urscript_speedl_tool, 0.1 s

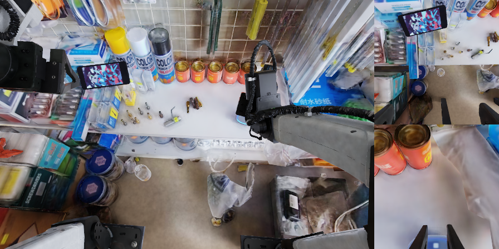R 193 508 342, 21 70 68, 96 0 -29, 22. L -264 261 235, 2 89 45, 100 1 -8, 94. Camera 575, -3 89 46, 100 4 0

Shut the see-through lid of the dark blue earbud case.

speedl(in_tool([-0.003, 0.001, 0.003, 0.00, 0.00, 0.00]), a=5) # right
rq_move(194) # right
speedl(in_tool([0.000, 0.000, 0.000, 0.00, 0.00, 0.00]), a=5) # left
rq_move(0) # left
